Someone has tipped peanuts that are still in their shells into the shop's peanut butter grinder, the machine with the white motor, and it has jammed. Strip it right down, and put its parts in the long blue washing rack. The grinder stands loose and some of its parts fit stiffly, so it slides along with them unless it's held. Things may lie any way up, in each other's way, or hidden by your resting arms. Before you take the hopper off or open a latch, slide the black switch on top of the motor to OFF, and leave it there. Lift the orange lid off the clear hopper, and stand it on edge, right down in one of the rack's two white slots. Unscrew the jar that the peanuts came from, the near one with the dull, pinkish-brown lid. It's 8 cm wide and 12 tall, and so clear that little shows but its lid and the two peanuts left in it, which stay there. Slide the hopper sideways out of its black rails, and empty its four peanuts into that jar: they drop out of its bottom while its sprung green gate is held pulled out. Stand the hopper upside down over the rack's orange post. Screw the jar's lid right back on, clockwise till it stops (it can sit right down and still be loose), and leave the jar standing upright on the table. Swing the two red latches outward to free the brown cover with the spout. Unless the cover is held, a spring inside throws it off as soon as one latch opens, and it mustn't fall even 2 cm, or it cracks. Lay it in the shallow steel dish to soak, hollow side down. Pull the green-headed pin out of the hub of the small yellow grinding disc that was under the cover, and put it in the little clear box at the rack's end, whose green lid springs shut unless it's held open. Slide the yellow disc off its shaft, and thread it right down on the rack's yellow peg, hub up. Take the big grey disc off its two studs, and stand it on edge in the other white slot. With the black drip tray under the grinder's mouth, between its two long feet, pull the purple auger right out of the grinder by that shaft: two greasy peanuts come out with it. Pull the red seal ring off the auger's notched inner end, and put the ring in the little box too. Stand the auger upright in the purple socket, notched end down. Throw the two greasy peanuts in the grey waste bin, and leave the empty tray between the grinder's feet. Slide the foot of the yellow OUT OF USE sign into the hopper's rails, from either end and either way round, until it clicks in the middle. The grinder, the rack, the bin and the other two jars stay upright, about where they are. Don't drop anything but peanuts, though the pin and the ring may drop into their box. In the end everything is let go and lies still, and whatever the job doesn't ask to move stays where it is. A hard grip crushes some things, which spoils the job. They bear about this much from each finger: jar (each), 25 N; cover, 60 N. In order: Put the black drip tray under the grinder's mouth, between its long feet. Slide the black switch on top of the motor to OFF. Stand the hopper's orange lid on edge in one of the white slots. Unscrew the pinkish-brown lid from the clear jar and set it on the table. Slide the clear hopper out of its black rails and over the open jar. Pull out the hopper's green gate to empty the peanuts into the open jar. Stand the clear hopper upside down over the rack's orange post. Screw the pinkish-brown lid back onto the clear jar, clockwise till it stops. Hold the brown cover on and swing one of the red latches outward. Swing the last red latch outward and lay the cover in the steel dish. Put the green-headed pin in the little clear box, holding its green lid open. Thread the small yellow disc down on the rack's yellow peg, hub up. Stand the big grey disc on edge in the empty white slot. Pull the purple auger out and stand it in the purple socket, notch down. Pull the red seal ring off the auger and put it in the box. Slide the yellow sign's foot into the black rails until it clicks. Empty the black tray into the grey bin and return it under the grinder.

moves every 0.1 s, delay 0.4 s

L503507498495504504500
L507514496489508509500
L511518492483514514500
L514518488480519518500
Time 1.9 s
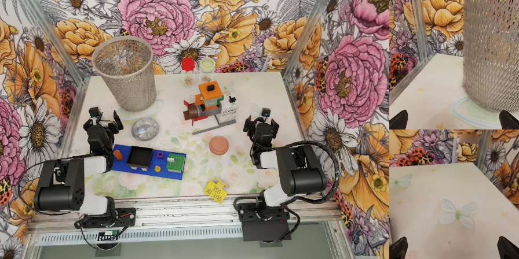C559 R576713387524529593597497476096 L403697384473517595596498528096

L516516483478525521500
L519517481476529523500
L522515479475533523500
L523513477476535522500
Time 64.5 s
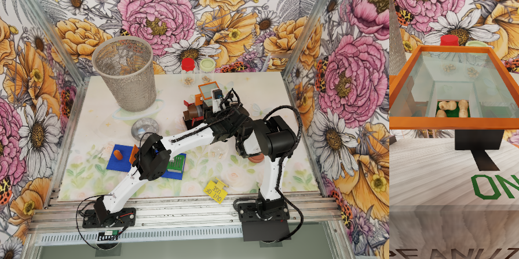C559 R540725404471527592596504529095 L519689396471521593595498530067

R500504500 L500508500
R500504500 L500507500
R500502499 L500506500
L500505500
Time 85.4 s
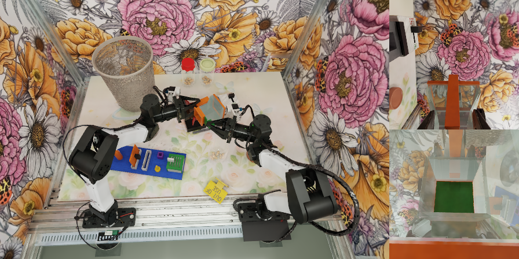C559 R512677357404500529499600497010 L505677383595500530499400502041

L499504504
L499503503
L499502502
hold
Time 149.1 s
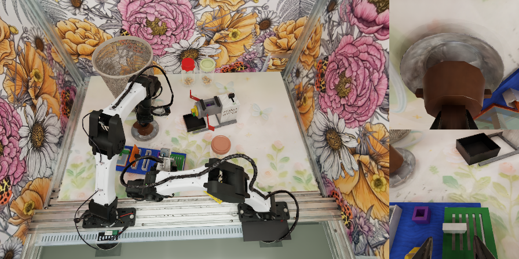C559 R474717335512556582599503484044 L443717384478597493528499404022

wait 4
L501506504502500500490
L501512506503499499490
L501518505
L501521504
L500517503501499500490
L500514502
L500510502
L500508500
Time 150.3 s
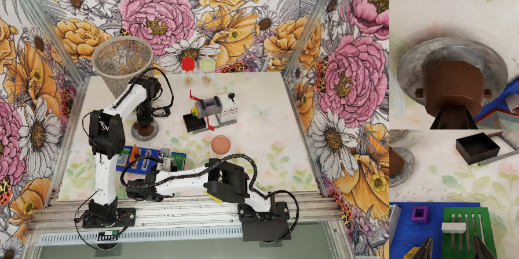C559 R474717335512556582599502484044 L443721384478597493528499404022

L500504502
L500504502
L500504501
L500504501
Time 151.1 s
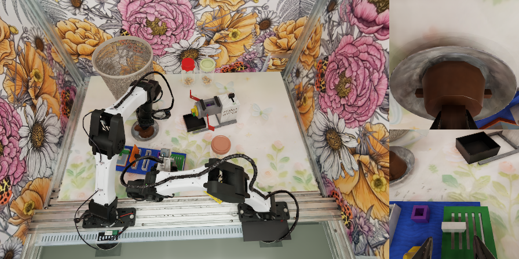C559 R474718335512556582599502484044 L443724384478597494528500404022

L500501500500500500524
L500501500500500500524
L500501500500500500517
hold
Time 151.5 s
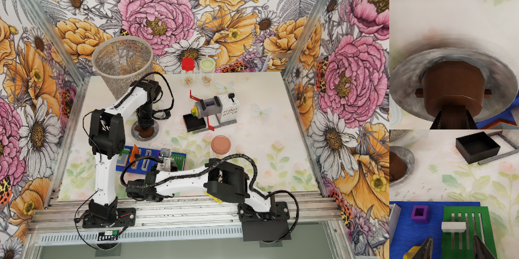C559 R474718335512556582599502484044 L443724384478597494528500404022

hold
hold
L501491497498500501500
L503482495497500501500
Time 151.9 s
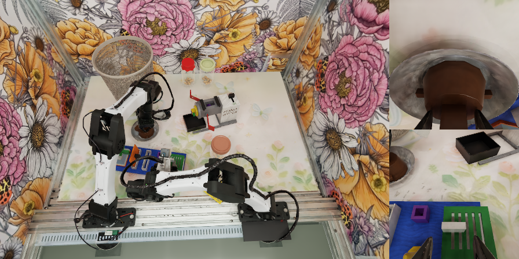C559 R474718335512556582599502484044 L443725384478597494528500404045

L510472501501504498500
L517466507505507495500
L523470512510513492493
L531472515515519488493
L536474516520523486488
L538474518523525485492
L540474521527527484495
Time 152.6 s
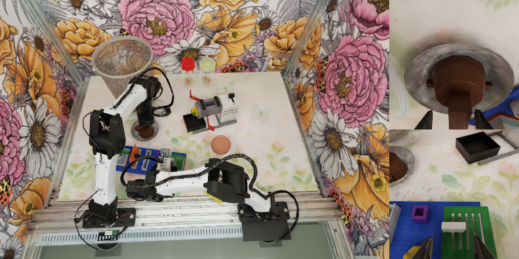C559 R474718335512556582599502484044 L444719386479598496527502404044

L542475525529528484500
L545475525533530484500
L548472527536532483500
L550468526540533483500
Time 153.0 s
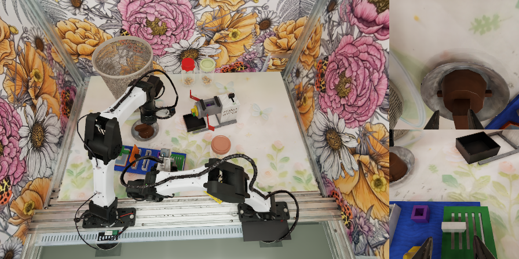C559 R474718335512556582599502484044 L451716388490599512511513401031

L552463526542533483500
L552458523545532483500
L553454521546532483500
L552451517547531483500
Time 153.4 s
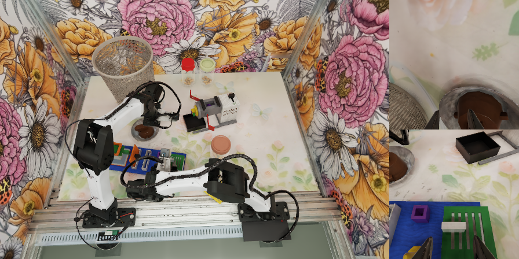C559 R474718335512556582599502484044 L460717389509593536486537408031

L552447515548530482500
L552445509548529482500
L551443503548529481500
L548444498544528480500
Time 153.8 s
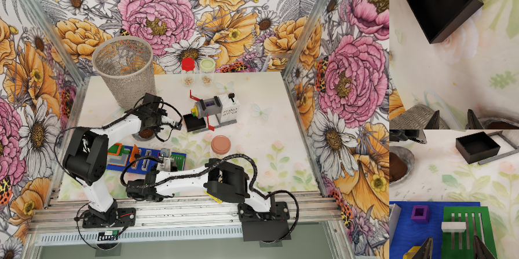C559 R474718335512556582599502484044 L468717390529579554471561427031

L545449493539527480500
R499503506 L541460491531525482500
R498507512500499501500 L538470487524523483500
R499510517 L534475488517520485500
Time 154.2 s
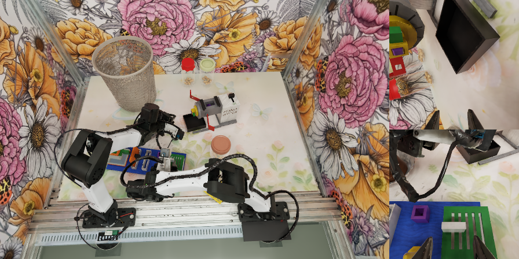C559 R474718335512556582599502484044 L480713389556550566466587464031

R501511520 L530478488512518486500
R502508519 L524481492509513489500
R502506516500500501500 L520483495506510491500
R500501510 L516482498506507493500
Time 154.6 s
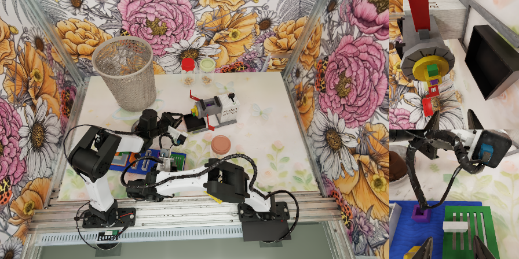C559 R474719336511556582599502485044 L487711388572531562472595484031

R498498506 L514479500506505494500
R498497504 L512478501507504494500
R499497504 L511479501507503495500
R499496503 L510480501506503495500
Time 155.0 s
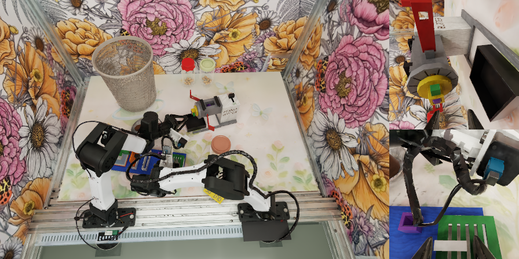C559 R476723341512557582599501485044 L492713385580525555477597489031

R500496503 L510481501506503495500
R500496503 L508483501505503496500
R500496503 L505489500504502497500
R500497501 L502495500
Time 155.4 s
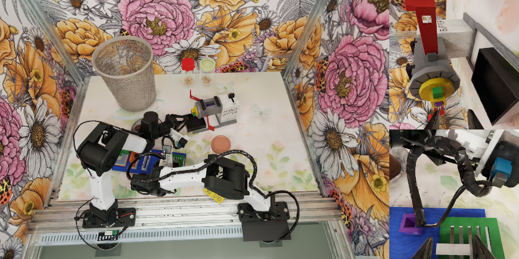C559 R475723341512557582599501485044 L492712385581524554478597490031

R499497500
R499497499
R499497499 L500502500
R499498499 L500502500
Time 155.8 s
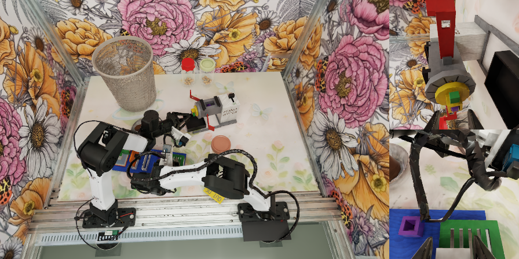C559 R475723342512557582599501485044 L495707386583518553482598495031

hold
hold
hold
L504503503499499501500
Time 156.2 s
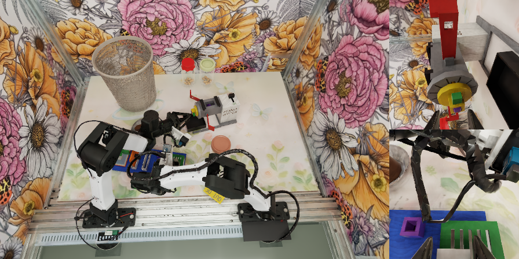C559 R475723342512557582599502485044 L495707386583517553482598496031

L508505506
L512505509
L512507510
L511507510498498501500
L509506509498498501500
L505506506498498501500
L501505504498498501500
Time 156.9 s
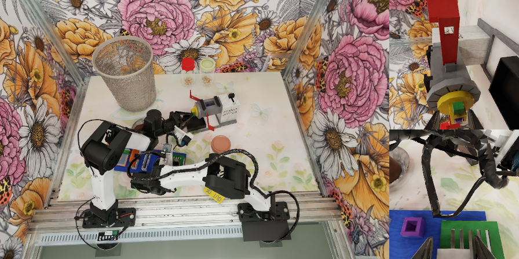C559 R475722342512557582599502485044 L499707387584516551483598497031

L498505503498498501500
L498505503498498501500
L498504503498498501500
L498504503498498501500
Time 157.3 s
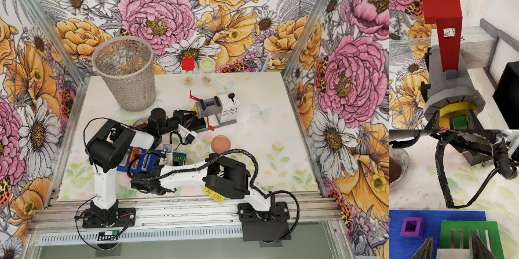C559 R475723342512557582599502485044 L502708389584516551483599497031

L498503502
L498503501
L499502501
hold
hold
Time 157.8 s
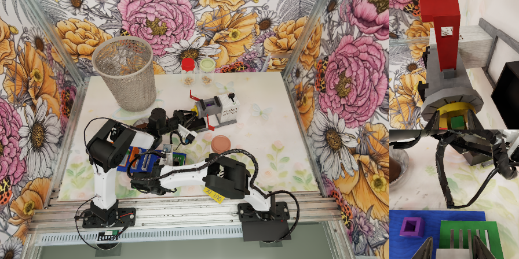C559 R475722342512557582599502485044 L502708389584517552483598496031

hold
hold
R500501500500500500495 L500499500501500500495
R501501501500501500495 L500499500501500500495
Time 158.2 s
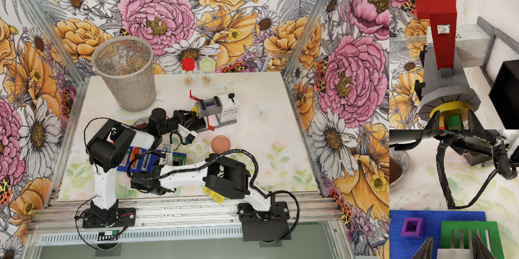C559 R475722342512557582599502485044 L501709389583518552482598495031

R500500500500500500493 L500499500501500500493
R500500500500500500493 L500499500500500500493
R500501500500500500493 L500499500500500500493
R501501500500500500493 L500499500501500500493
R501501500500500500493 L500499500501500500493
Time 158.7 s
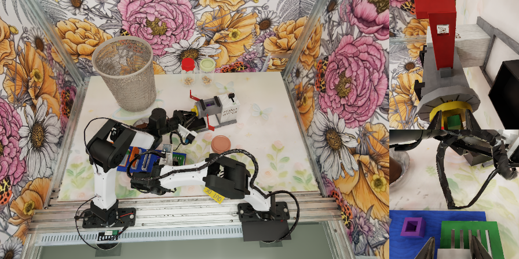C559 R475722342512557582599502484039 L501709389583518552482598495025

R500501500500500500493 L500500500500500500494
R500501500500500500493 L500500500500500500495
R500501500500500500495 L500499500500500500495
R500501500500500500495 L500500500500500500495
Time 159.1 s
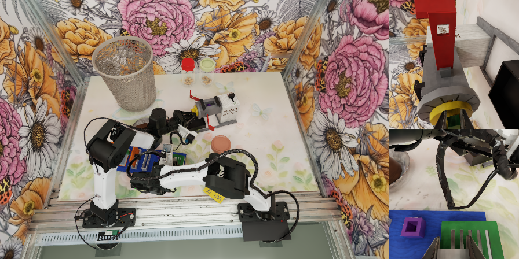C559 R475722342512557581599502484029 L501709389583518552482598495015

R500501500500500500507 L500500500500500500507
L500499497
L501499494501500500500
L502499491
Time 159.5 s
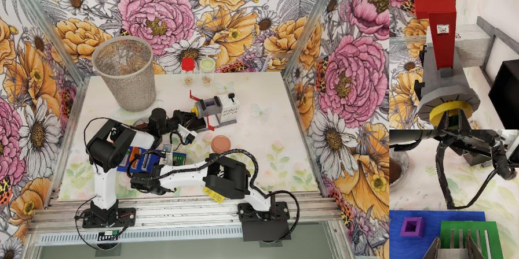C559 R475722342512557581599502484028 L501709389583518552482598495012

L503500487
L502500488
L501500489
L501500491
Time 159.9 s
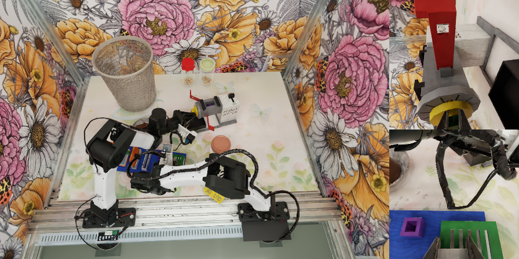C559 R475722342512557581599502484028 L502709389583518553482598495012

L501500491
L501500491
L501500491
L500500492
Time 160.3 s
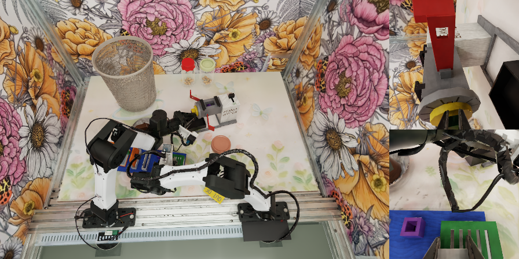C559 R475722342512557581599502484028 L502709389582517555482598496012

L500500495
L499500498
L500500499
hold
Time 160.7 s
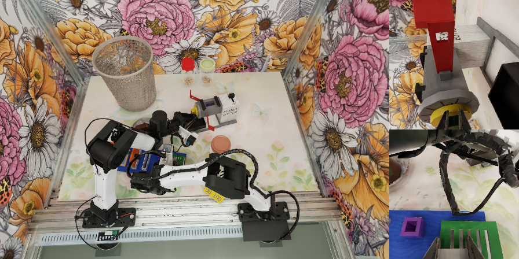C559 R475722342512557581599502484028 L502709387583517554482598496012

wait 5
R494495502503500514500
R488489503505500528500
R491484502506500537500
R491481501506500540500
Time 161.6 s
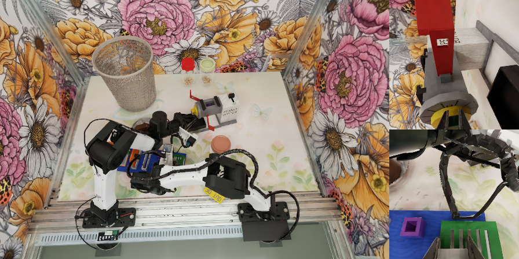C559 R475722342512557581599502484028 L502709386583518553482598495012

R493480501506500541500 L500501495498499500500
R494479501506500541500 L501501489497498500500
R496479500506500542500 L501502487491495499500
R497478500506500542500 L500502489486492499500
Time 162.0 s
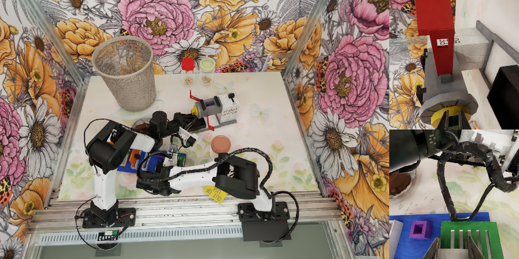C559 R476719342498554584595527486029 L502709386583518553482598495012

R498477500506499542500 L497498495483489498500
R499476500506499543500 L494493499482487497500
R502478499506499542500 L489491500480487496500
R504479499506499541500 L486492499478487496500
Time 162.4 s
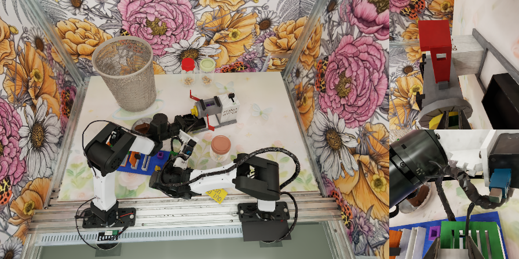C559 R478715341482546587582555487029 L503710382583521552481598490012

R505485499505499534500 L480494495474485496500
R506491498503499526500 L475494492472483496500
R503496499502499516500 L467495483468480494500
R501499500501499507500 L461496477466477493500
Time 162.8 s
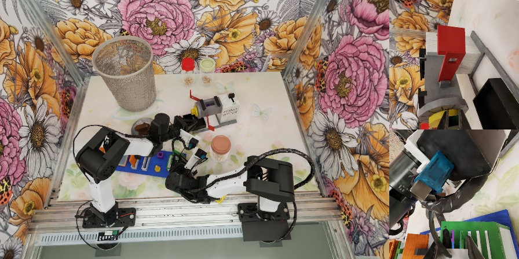C559 R482712341468533589558581491029 L502707379579528555486595472012

R499500501500499503500 L456499468464473490500
R498500501 L455501463464471489500
R498500501 L457505458465470486500
R498500501 L460507455466470485500
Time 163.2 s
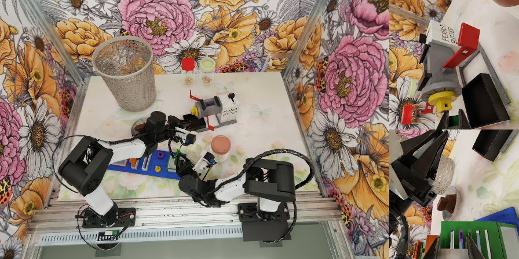C559 R485711340462523589540592493029 L496702374573538557497585447012

R498500501 L466512455468473484500
R498500501 L472513457469476483500
R498500501 L483517464472481483500
R498500500 L492519469474485484500
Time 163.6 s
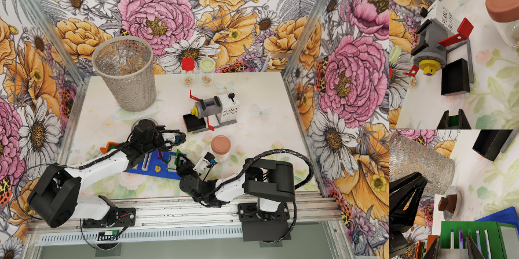C559 R485711340461523589539592493029 L483699360565548560522563426012

R498500500 L501520478479490486500
R498500500 L507518484484493487500
L510517496492495490500
L512514506499497493500
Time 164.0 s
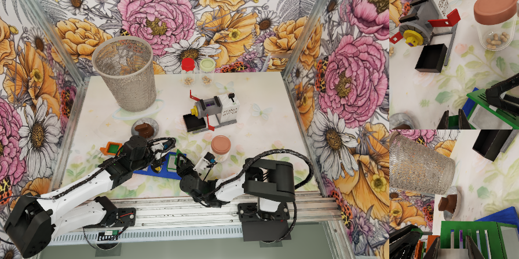C559 R485711340461523589539592493029 L476702343563554556547531417012

L512511512503498495500
L511507513505498495500
L510503511505499496500
L508502510504499497500
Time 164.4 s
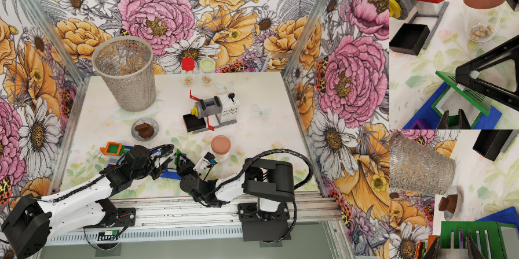C559 R485711340461522589538592494028 L476711337564558550552515416012

L507498509504499497500
L506495508504499497500
L505494508504499497500
L505493507504499497500
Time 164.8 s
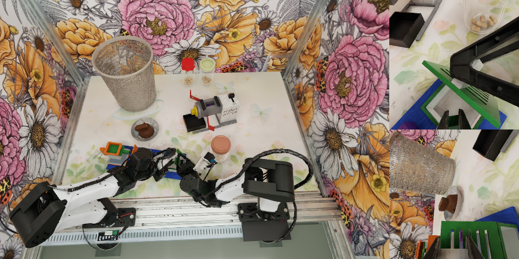C559 R485711340461522589538592494028 L478718338563560549553513416012

L504494507504499498500
L504495507503499498500
L503495506503499498500
L502496505
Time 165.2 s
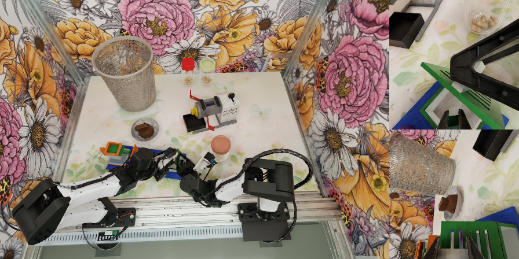C559 R485711340461522589538592494028 L478718338564559549553513416012

L501496503
L500498502
hold
hold
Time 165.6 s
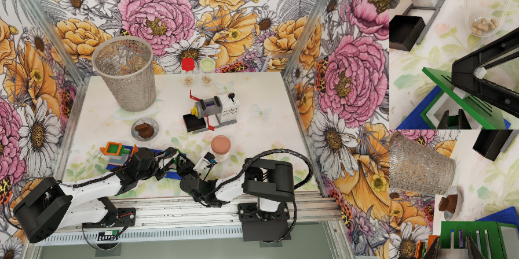C559 R485711340461522589538592494028 L479717339565557550553514416012

hold
hold
L499501500500500501518
L499501500500500501518
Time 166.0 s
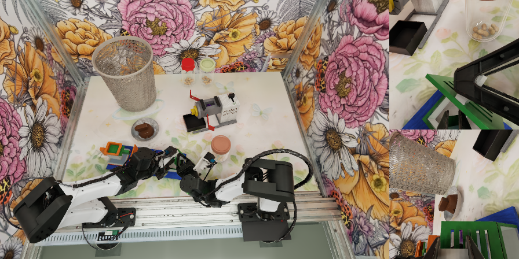C559 R485711340461522589538592494028 L479716340566556551553514416012

L499501500500500501512
hold
hold
hold
hold
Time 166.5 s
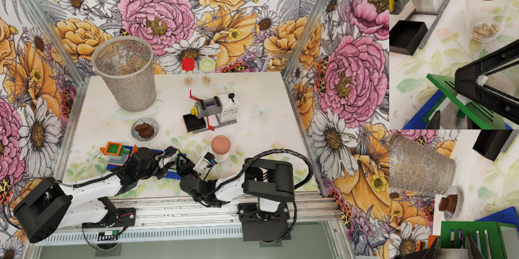C559 R485711340461522589538592494028 L479716340565556551553514417029

hold
L495500495498500502500
L490499491496500504500
L488490489496500504500
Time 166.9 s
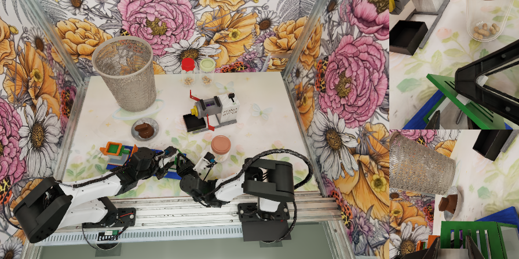C559 R485711340461522589538592494028 L479716340565556551553514417030

L488482489497501502500
L490475488495503499500
L493471487494505497500
R500500500500500500518 L496462493492506490515
R500499500500500500518 L500454499490507484515
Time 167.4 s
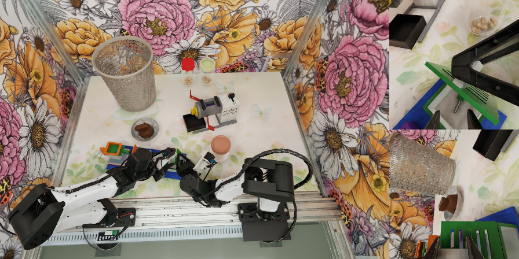C559 R485711340461522589538592494028 L476715337563559550553514416030

R503500501501501499511 L508454524493507480509
R505500501501502498500 L516456545496508478500
R511499494501503496500 L525469561500510480500
R516497486501504493500 L530479569504512481500
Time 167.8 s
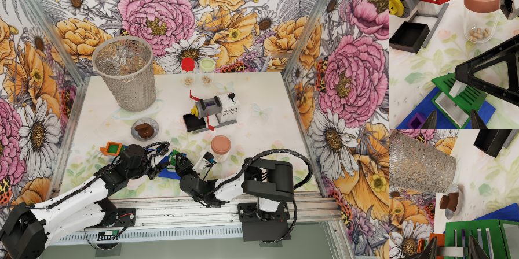C559 R483711340459523588536593493046 L473704337568556547554506416044

R523484482500502495540 L533482569511513482500
R529471481499500497540 L534478570516513481500
R539458500498499502531 L533480566519513483500
R544454517498497503510 L531483562520512484500
